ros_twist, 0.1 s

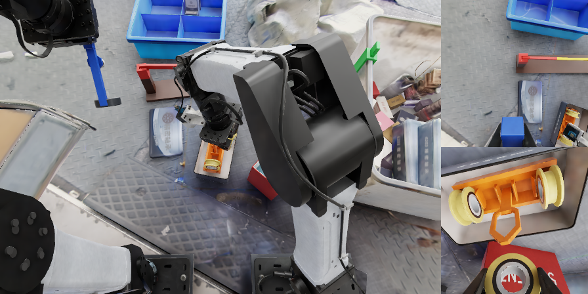R 308 -18 114, -8 -24 -97, 92 -39 2, 46. L 409 245 341, 49 6 -87, 13 -99 1, 16. Camera 56 4 659, 39 0 -92, -1 -100 0

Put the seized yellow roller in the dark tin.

right_twist: {linear: {x: 0.008, y: 0.008, z: -0.030}, angular: {x: 0.00, y: 0.02, z: 0.25}}
right_gripper: {position: 0.031}
left_twist: {linear: {x: 0.000, y: 0.000, z: 0.000}, angular: {x: 0.00, y: 0.00, z: 0.00}}
left_gripper: {position: 0.000}
